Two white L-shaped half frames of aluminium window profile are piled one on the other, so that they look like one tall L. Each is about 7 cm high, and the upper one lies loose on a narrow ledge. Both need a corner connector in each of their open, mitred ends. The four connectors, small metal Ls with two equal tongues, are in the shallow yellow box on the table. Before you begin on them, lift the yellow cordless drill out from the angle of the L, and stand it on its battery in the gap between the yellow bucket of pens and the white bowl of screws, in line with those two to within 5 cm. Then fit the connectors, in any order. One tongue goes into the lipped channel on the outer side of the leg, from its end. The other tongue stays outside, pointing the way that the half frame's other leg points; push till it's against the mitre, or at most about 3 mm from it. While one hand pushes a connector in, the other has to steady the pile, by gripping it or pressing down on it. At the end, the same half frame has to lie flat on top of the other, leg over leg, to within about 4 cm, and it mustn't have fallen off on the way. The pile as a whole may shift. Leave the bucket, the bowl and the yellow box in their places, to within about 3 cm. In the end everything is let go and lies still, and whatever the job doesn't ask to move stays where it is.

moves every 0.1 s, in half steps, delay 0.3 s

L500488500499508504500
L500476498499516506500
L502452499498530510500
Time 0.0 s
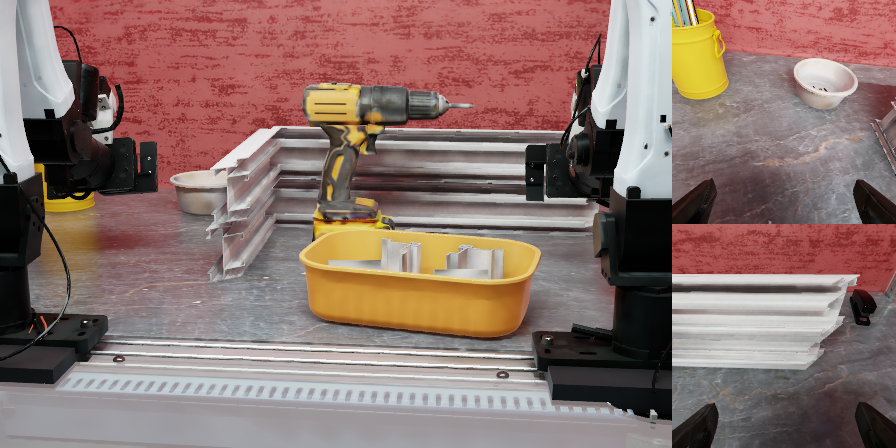C514 R576564561506533594600500494091 L428567574510538592599491493091

L506426501499540514500
L512418503498548516500
L517426496491554519500
L524446485485556519500
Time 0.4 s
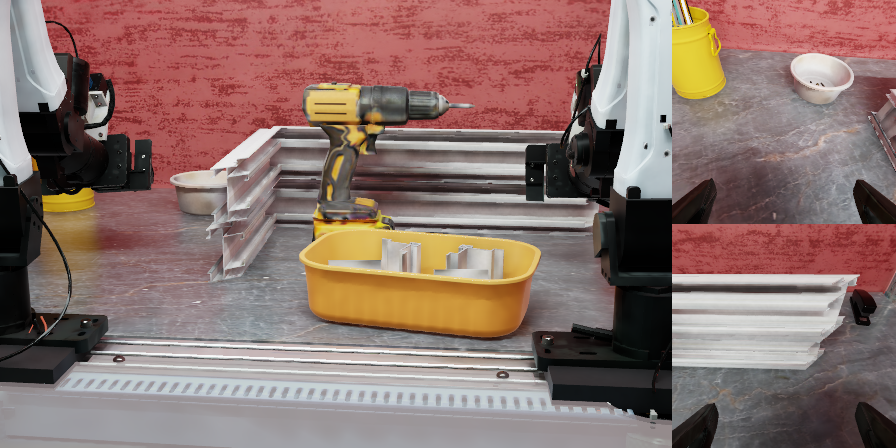C514 R576564561506533594600500494091 L427565573515540590599493487091

L529452480483558519500
L539454474486560517500
L546454472486558517500
L555454470488558516500
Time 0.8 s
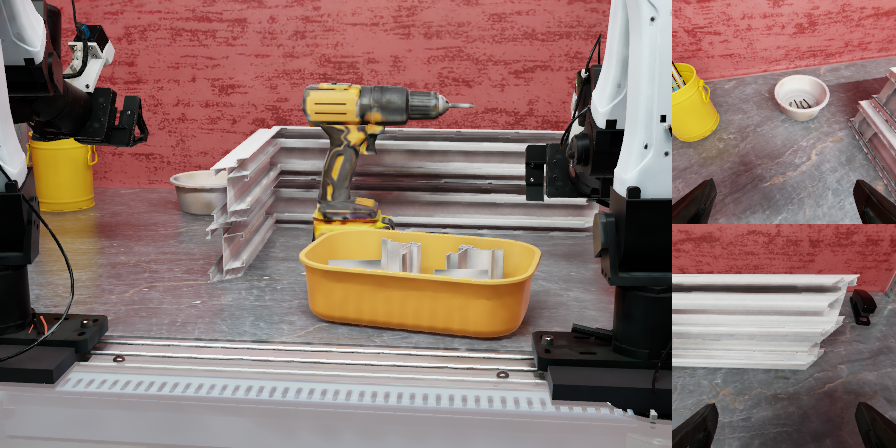C514 R576564561506533594600500494091 L427551576531542586594501466091

L561456469488558516500
L573466468488556516500
L580474468486556515500
L593480465484556515500
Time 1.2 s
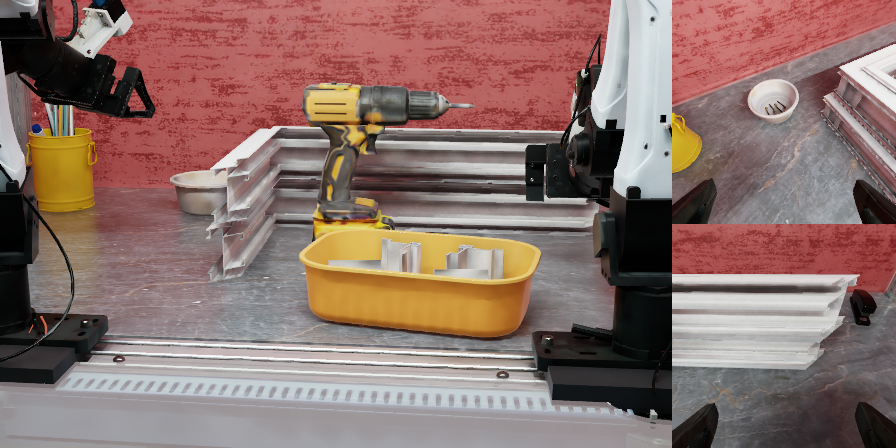C514 R576564561506533594600500494091 L432542575547548574582507443091

L594478467486554515500
L569486469489540510500
L569488469489536510500
L573488470487536509500
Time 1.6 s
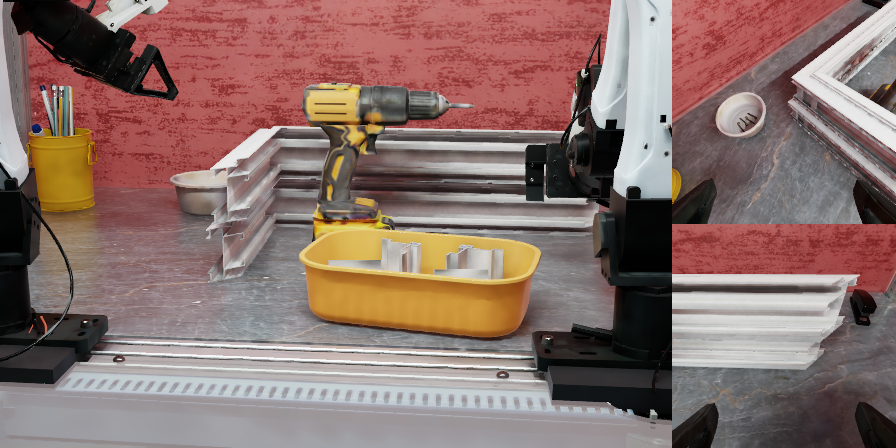C514 R576564561506533594600500494091 L443536573559556558564511424091

L565482479492532508500
L571480478494534509500
L572482474491534510500
L562484480491530510500
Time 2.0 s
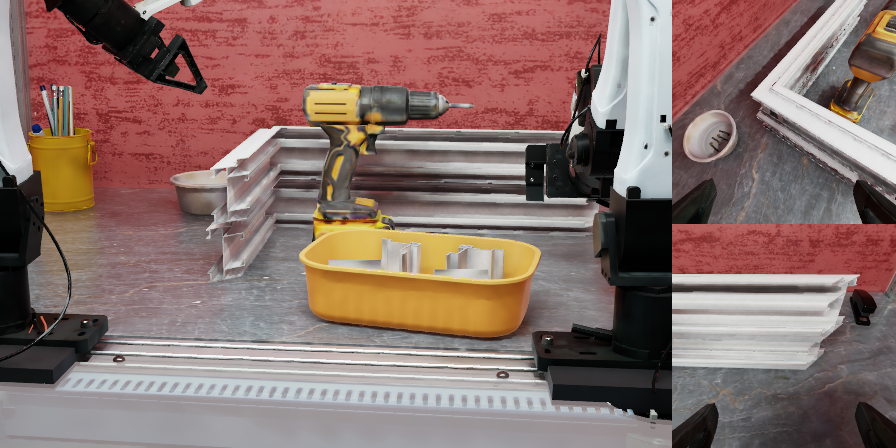C514 R576564561506533594600500494091 L455533571566562543547511413091

L569484478491534512500
L568484475490534514500
L557486479491528512500
L560488473491530512500
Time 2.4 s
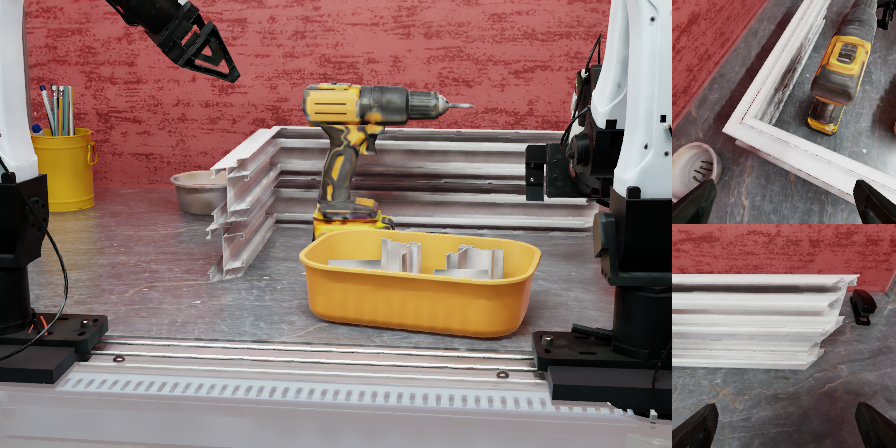C514 R576564561506533594600500494091 L467530569569565531531511406091

L554490472488530514500
L553488478491530512500
L537496476489522510500
L527500474489518510500
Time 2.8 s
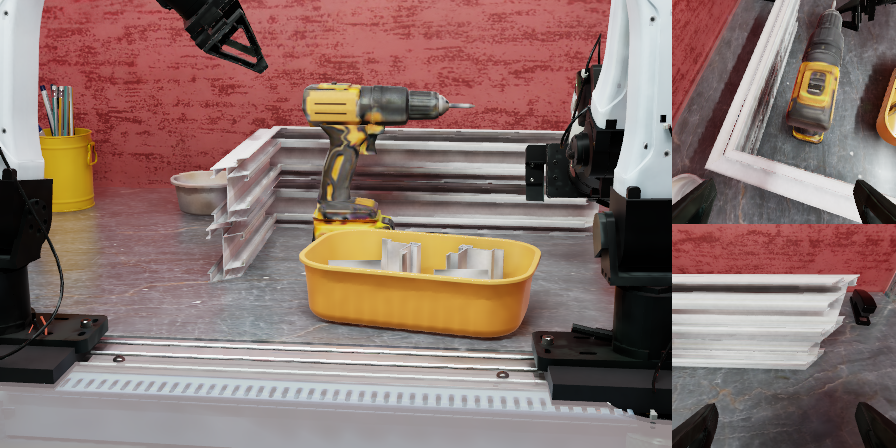C514 R576564561506533594600500494091 L477527568569570519515511402091

L522500477490516508500
L527496482492516506500
L526498479492514506500
L519498480492512506500
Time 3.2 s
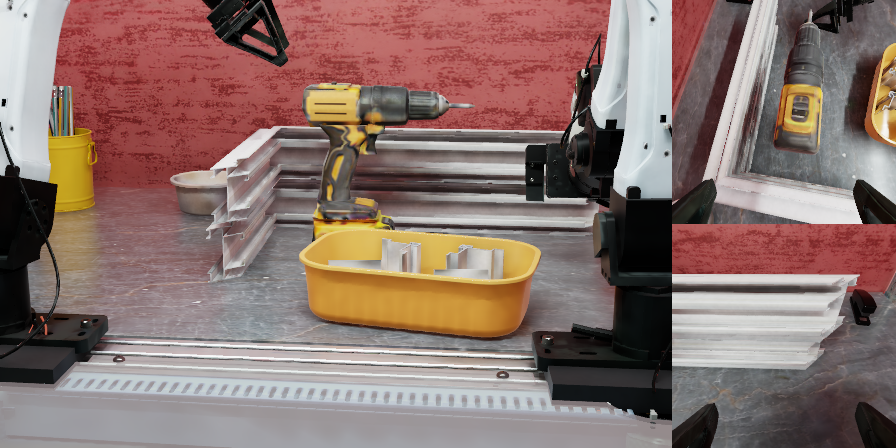C514 R576564561506533594600500494091 L484525567568573510504510401091

L516498483492512506500
L516498485493512504500
L516500485493510504500
L514502483493510504500
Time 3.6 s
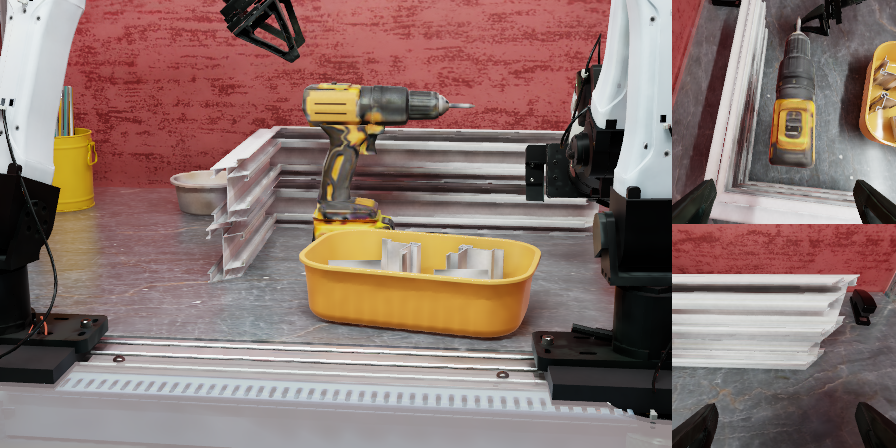C514 R576564561506533594600500494091 L489524566566575505497509400091

L510502484493508504500
L505502487493506502500
L501504488493504502500
L501504488493502502500
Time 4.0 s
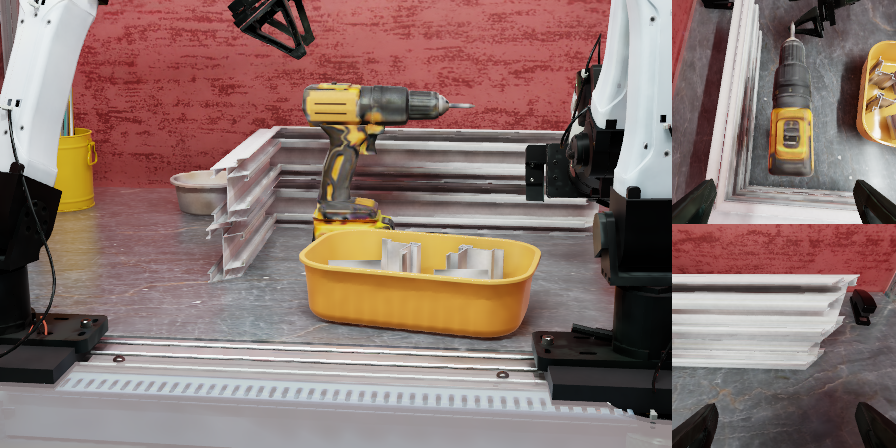C514 R576564561506533594600500494091 L491523566565576502493509401091

L500504490494502501500
L502502490
L502502492
L503500495
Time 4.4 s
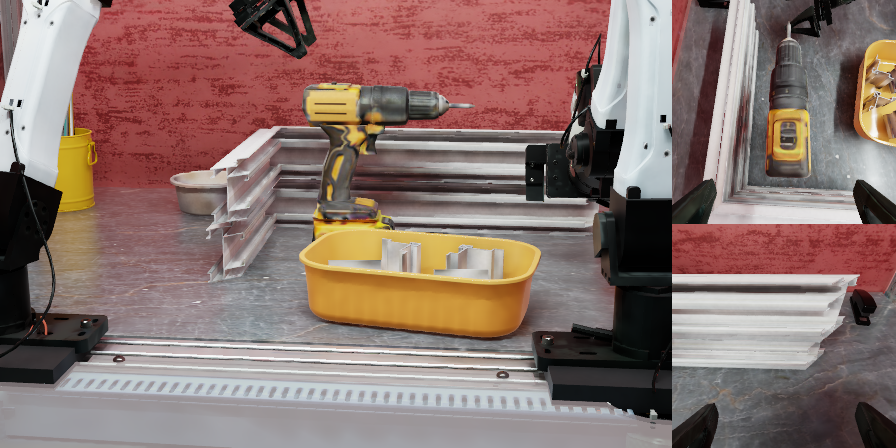C514 R576564561506533594600500494091 L491523565565576501492507401091

L503500495
L503498497
L503498497
L503498497
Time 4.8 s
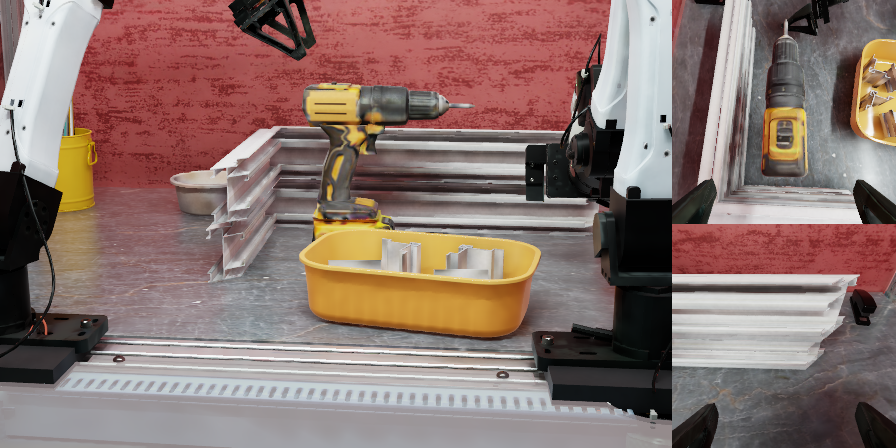C514 R576564561506533594600500494091 L491524565564577499492506400091

hold
hold
hold
hold
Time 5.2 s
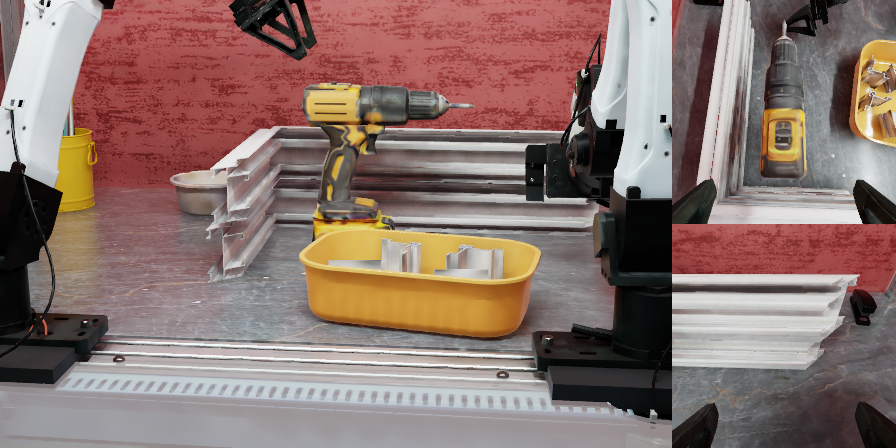C514 R576564561506533594600500494091 L491524564564577499492505401091

hold
L510510500
L523520499
L543534502
L556538505
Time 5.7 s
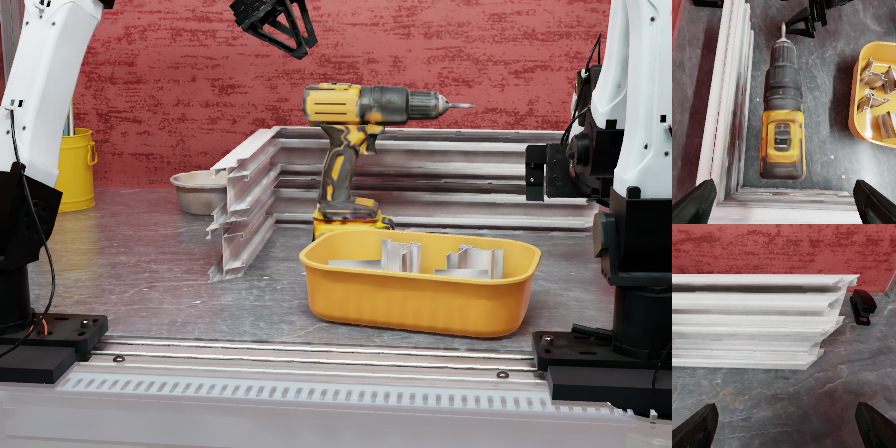C514 R576564561506533594600500494091 L492524564565576498491505401091

L561542511504496499500
L558542516506494499500
L540536522506492501500
L529538525506492501500
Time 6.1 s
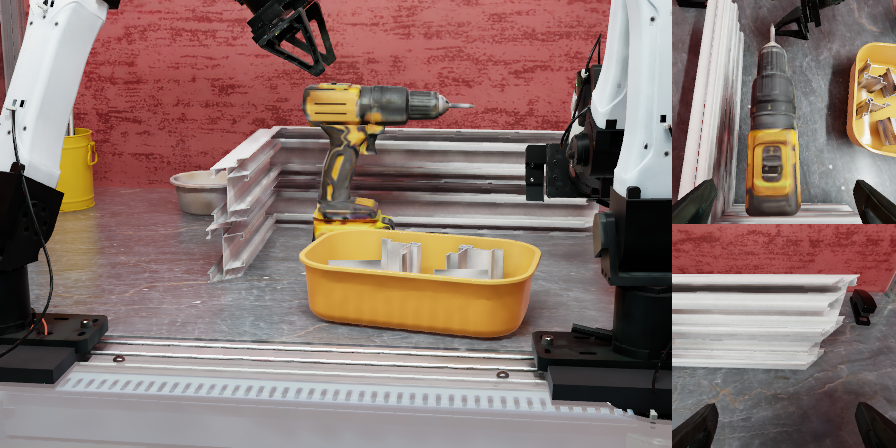C514 R576564561506533594600500494091 L499529562565576494488503401091

L520540527503490503500
L517544525501492504500
L513536522503492505500
L510532519503492503500
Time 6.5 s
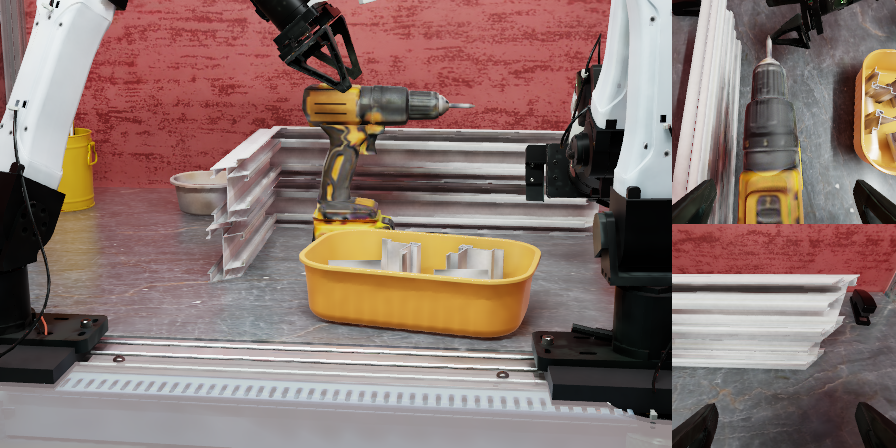C514 R576564561506533594600500494091 L506534561566575495487505401091

L504530515503492503500
L504526515503492503500
L504518517503494503500
L504516515506494501500
